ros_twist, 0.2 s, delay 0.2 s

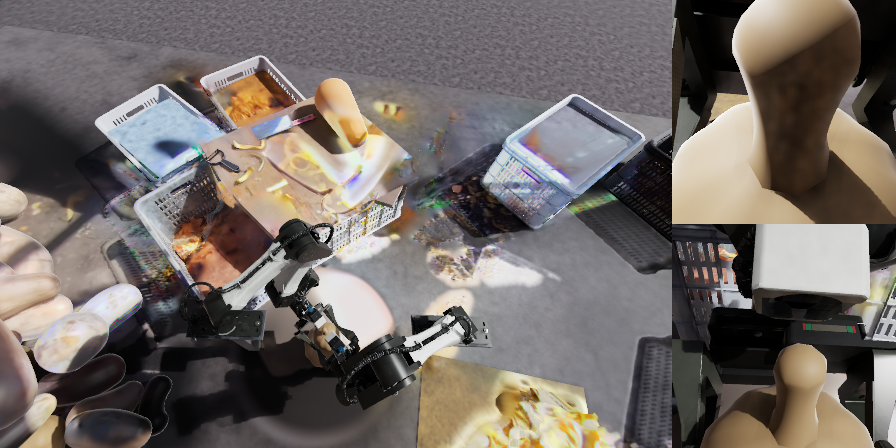R -11 32 273, 71 67 -24, 70 -71 6, 80. L -2 39 242, -69 -67 -27, -70 71 4, 90. Camera -193 -1 1268, 50 2 -87, 3 -100 0

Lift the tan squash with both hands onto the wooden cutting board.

right_twist: {linear: {x: 0.000, y: 0.000, z: 0.000}, angular: {x: 0.00, y: 0.00, z: 0.00}}
right_gripper: {position: 0.043}
left_twist: {linear: {x: -0.003, y: 0.001, z: -0.003}, angular: {x: 0.03, y: 0.00, z: 0.00}}
left_gripper: {position: 0.052}
